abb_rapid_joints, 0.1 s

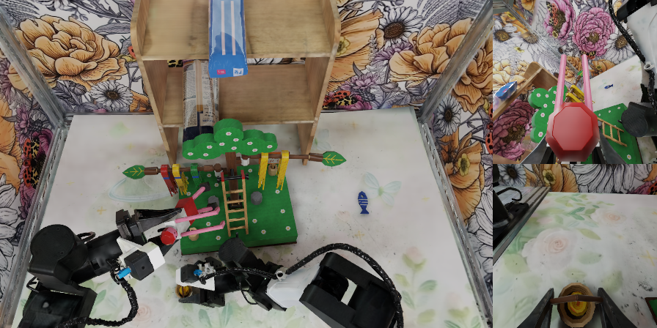R joints 54 122 54 38 -37 -18, 205 149 33, -7 91 -40, 100 8 1, 49. L joints -9 50 40 9 56 46, 244 122 334, 42 -91 0, -64 -29 -71, 34. Camera -8 14 926, 53 -2 -85, -2 -100 1
T_ROB_R: MoveAbsJ [54.5,121.6,53.9,38.2,-37.0,-18.3], vmax, fine, tool0;
T_ROB_R: g_MoveTo 48.7;
T_ROB_L: MoveAbsJ [-9.3,50.0,40.2,9.1,55.5,45.6], vmax, fine, tool0;
T_ROB_L: g_MoveTo 33.7;

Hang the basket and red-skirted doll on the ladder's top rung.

T_ROB_R: g_MoveTo 35.8;
T_ROB_L: g_MoveTo 23.0;
